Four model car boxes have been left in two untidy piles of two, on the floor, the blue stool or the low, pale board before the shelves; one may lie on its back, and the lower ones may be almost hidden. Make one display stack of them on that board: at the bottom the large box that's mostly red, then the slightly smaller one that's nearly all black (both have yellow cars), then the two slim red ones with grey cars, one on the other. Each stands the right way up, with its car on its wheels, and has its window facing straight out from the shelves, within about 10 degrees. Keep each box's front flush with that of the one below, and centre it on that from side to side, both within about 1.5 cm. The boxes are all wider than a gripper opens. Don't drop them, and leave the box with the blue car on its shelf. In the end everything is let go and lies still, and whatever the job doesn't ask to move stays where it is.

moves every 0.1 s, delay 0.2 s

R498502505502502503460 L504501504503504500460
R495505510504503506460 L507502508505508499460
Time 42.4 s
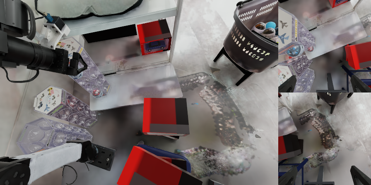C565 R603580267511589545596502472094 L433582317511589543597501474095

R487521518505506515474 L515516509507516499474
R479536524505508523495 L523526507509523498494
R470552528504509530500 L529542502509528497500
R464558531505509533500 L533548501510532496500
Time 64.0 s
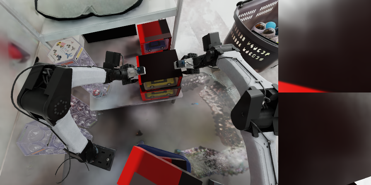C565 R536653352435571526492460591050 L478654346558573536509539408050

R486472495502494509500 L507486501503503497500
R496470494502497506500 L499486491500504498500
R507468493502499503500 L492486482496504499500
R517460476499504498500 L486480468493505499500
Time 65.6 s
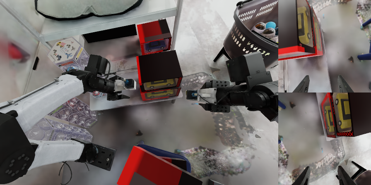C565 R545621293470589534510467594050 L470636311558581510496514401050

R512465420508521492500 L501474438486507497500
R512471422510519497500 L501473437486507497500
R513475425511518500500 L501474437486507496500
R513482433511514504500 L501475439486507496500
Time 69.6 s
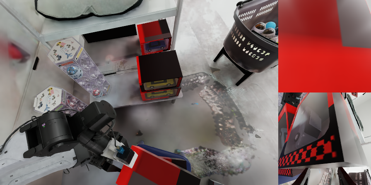C565 R521612222445538574527424559050 L475613240555569453459473413050

R486469497496501512500 L525462501500503485500
R486462496496501512500 L526456502500503486500
R485461496495501513500 L528453503501503483500
R484463495495501514500 L529454504502503482500
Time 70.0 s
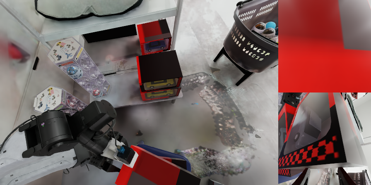C565 R521609222445539574526423559050 L475611240554570453460472413050

R484471495494501515500 L529462504502503481500
R484476495494502515500 L529467504502503481500
R484480495494502515500 L529471504502503481500
R484481495494502516500 L529472504502503481500
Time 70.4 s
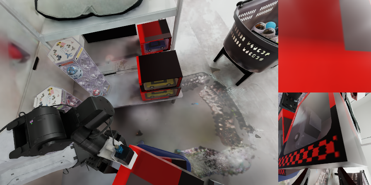C565 R521604222445539574525423559050 L475606240553570453460471413050

R484482495494502516500 L529472504502503481500
R484482495494502516500 L529472504502503481500
R484482495494502516500 L529472504502503481500
R484482495494502516500 L529471504502503481500
R482479494494501516500 L528469502502504480500
R480475493494500516500 L527466501501505479500
R473473493494496516500 L525463503502505478500
R468471493493493517500 L523461505502504478500
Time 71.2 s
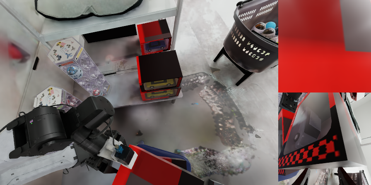C565 R521603222445539574525423559050 L475606240553570453461471413050

R463471496492488519500 L520463508502503477500
R461470497493483520500 L519465510502502475500
R460469500494480522500 L519470513501500476500
R459464501496476524500 L518474514501499477500
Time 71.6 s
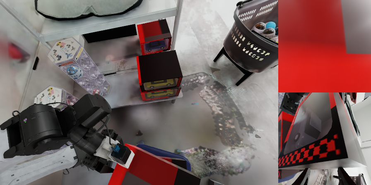C565 R519601224442539572522423559050 L473605241553571454462471412050

R459461502499474524500 L519479516500499479500
R461456502502472526500 L520481517499498480500
R462450500506470526500 L522482517499498481500
R463446498509469526500 L523481518498498482500
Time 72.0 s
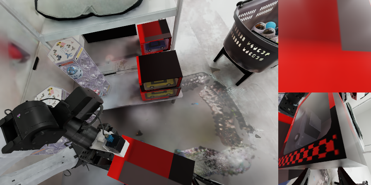C565 R519602233437539567520424562050 L471605246559570460469473409050

R464443497511468525500 L524478519500498482500
R464442497513467524500 L526475520501498481500
R465442497514466523500 L527472522502497480500
R465442498516465522500 L529469525504497479500
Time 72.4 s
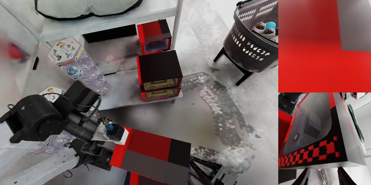C565 R520604242433539563515424563050 L471606252561570464477473407050

R467439499518465521500 L531468528505496480500
R469435499521464520500 L532468530506496480500
R471436501522462519500 L533468533507496480500
R472437503523461517500 L533468537508495481500
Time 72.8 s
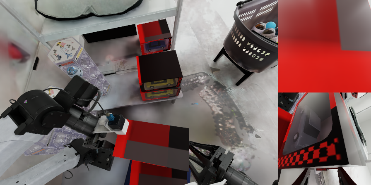C565 R521604251429539558511424564050 L472606257563570468484471406050

R475440508522460516500 L534467543510495481500
R477443512522460515500 L536466546511495481500
R479447519520461515500 L537466552512496481500
R481452524519462514500 L537467557513497481500
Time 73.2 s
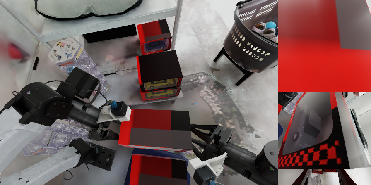C565 R524604263424539552506425565050 L474605264566570473493470405050

R479455529518464514500 L536469562514499481500
R479460533517467514500 L536471566515502481500
R476464535516470514500 L534475569514504481500
R474468536515471514500 L533478570513506481500
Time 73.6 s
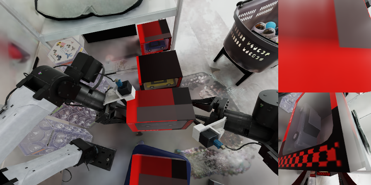C565 R527605283420540544500426567050 L478604279568571479503470405050

R471472536513473514500 L531482570510507481500
R469474535512473514500 L530484568508507481500
R468479532510473514500 L531486567507507481500
R466483529507473514500 L532487565506506482500
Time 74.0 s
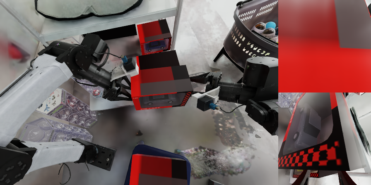C565 R529607305418539542499425566050 L480607300568571482506470405050

R465486527506473514500 L535489562506505482500
R464488526506472515500 L536490560506504482500
R462489520507472515500 L538491555508504482500
R461490514507472515500 L539492553510504481500
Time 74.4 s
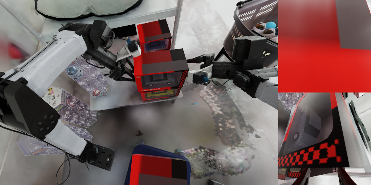C565 R531611327417538541498425566050 L482611321568571483506471405050

R460491502508473515500 L538496540509504482500
R458491495508473514500 L537498530508504482500
R457492482507474514500 L535498517506505483500
R456489477507474514500 L534496510505505483500
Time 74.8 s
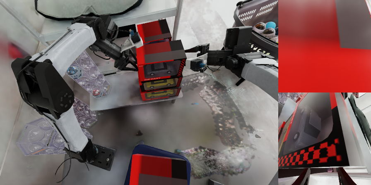C565 R532618342416537539497424565050 L483618336569571485508472404050

R457485471506475514500 L534490505505505483500
R456482470506475515500 L534487504505505483500
R456480470506476514500 L534485503505505483500
R456480469506476514500 L533483503505505483500
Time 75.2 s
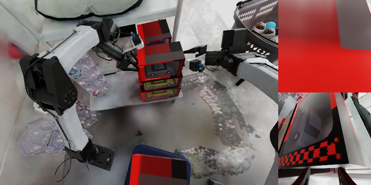C565 R533622344415537538496424565050 L483622338569571485509472404050

R456480469505476514500 L533483502504505483500
R456480469505476514500 L533483502504505483500
R456480469505476514500 L533483502504505484500
R456480469505476514500 L533483502504505484500
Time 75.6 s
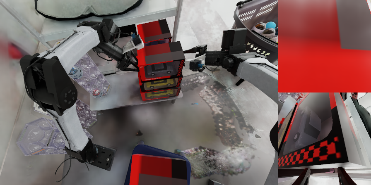C565 R533622345415537538496423564050 L484622338569571486509472404050

R456480469505476514500 L533482502504505483500
R456480469505476514500 L533483502504505483500
R459477471508477513500 L528483503507505486500
R462473473512479512500 L523483504510504488500
R472475480512482510500 L514490502508503492500
R483478486511486508500 L506495501505501495500
R485479486509487508500 L504495500504502496500
R488480487508488507500 L502496499503502498500
R499482487506494504500 L493495498505500503500
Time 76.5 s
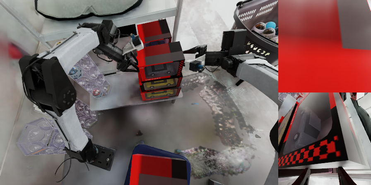C565 R533622345415536539495421562050 L483623338570570487508474404050

R511485487504500501500 L483495497507498507500
R520488469499510495500 L477491477511496514500
R527489456495519489500 L475486460515494521500
R526489439493525485500 L476486442516493524500
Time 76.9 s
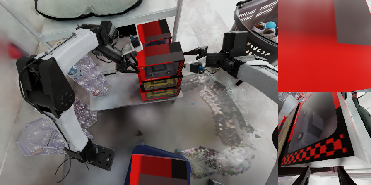C565 R534624342416538539495423564050 L482624336568572488509476403050

R523489433494527483500 L481488437518493524500
R518497427493527482500 L482498435517492523500
R512504424492526482500 L480505438516491523500
R510505423493525484500 L478506442515490521500
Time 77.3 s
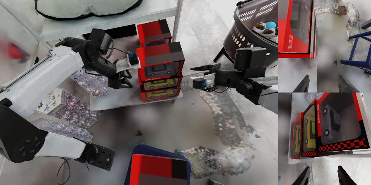C565 R541623319436557552499432573050 L475618312553585499513490401050

R510505422494525485500 L478505445516490518500
R509503423497524487500 L477505447516490515500
R507503425498523488500 L477507447515490513500
R506505428500520491500 L478508451513491509500
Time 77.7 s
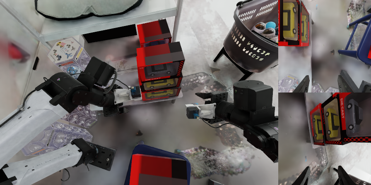C565 R541625291461571558503438578050 L472619287538592511512507401050

R506506432501518494500 L479509456512491505500
R506508439502516497500 L482509463511492501500
R506508444503514500500 L485509468511493498500
R506509451504512503500 L490508474510493494500
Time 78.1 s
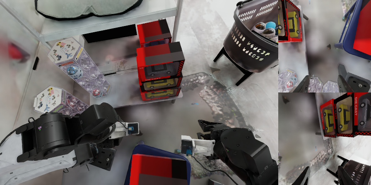C565 R539624265476574563505436577050 L467621265534592519504518402050

R506509455505510505500 L495508478510492491500
R505508459505509507500 L501507481509492486500
R503507462505508510500 L507506482508492482500
R501508463504505512500 L513506481507493478500
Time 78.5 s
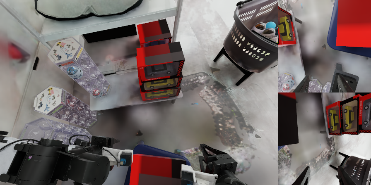C565 R537626246477571567506433574050 L464625249538590520494524403050

R500509463504504514500 L518506477506495475500
R498508465503500513500 L521508477506497474500
R497509467503498512500 L521509477506499475500
R499508475502498509500 L519507484506498478500
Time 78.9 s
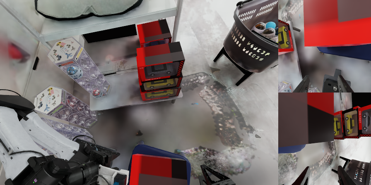C565 R535629231467566568506430571050 L463631238549584521488531406050

R499508479502498507500 L516505489505499480500
R500506489501500505500 L514499495503498484500
R501504495500501503500 L512496499502498486500
R501503499499502503500 L512492501501497488500
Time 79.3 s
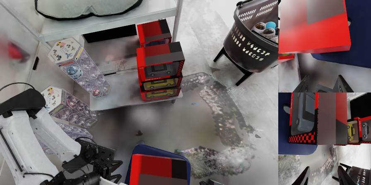C565 R533631221457561567503428569050 L464638233559577524485540409050

R501503500 L511492502501497490500
R501503500 L510492503501497491500
R501502501 L509492503502498491500
R501503501 L509493503502498491500
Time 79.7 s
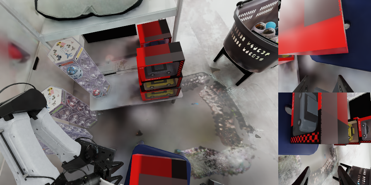C565 R533631220457560567505427569050 L465638232561575524487540409050

R500503501 L508493504502498492500
R500502500 L506495503502499494500
L504496502501499496500
L502498501
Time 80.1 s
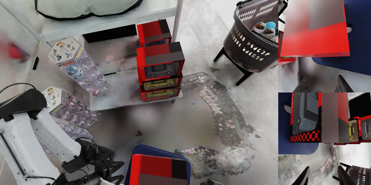C565 R534632220458560568505427568050 L467637232565572526491541409050

hold
hold
hold
hold
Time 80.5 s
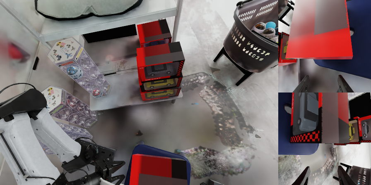C565 R534632220457560567505427568050 L468636233567569527493542409050

hold
R482507496496494501500 L504504494498503501500
R463514491493489503500 L509508489496505501500
R458518504494491504500 L514510491496505501500
R458517513497493504500 L517510493496504501500
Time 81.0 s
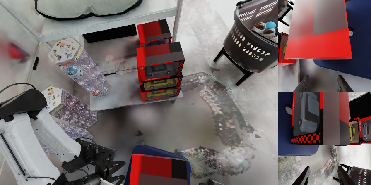C565 R532633220456561567505428569050 L468637232567569526492542409050

R468514517499495502500 L516509496498503502500
R474511514500496501500 L515508496499503502500
R470499503498494505500 L516500492497502499500
R466491494496494510500 L518493489494501495500
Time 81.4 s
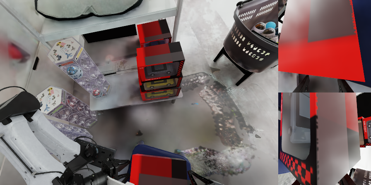C565 R526639228458561567508429570050 L472640233567570526493542409050

R458478487493493518500 L522483484491500490500
R448468482490492526500 L528474479487499484500
R452461483491493526500 L527466481488498484500
R455454485492494526500 L525460483489498484500
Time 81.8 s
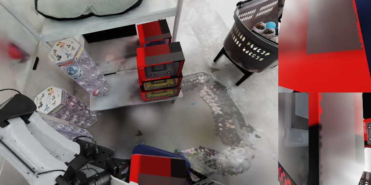C565 R524641231460561569505427568050 L474641234566570527492542410050

R456445485492494526500 L524451484489498484500
R457439485492494525500 L524443484488498483500
R455437485492494526500 L526442482487498482500
R454439485492494527500 L528444480486498481500
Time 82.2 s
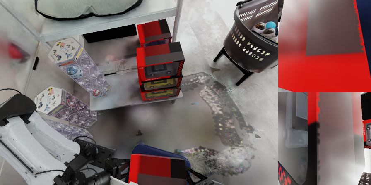C565 R524638230458560568506427568050 L474638234566570527492543410050

R455448485491495527500 L528452479486498482500
R455453485491495527500 L528457479486498481500
R454456485491495527500 L528460479486498481500
R454457485491495528500 L528461479486498481500
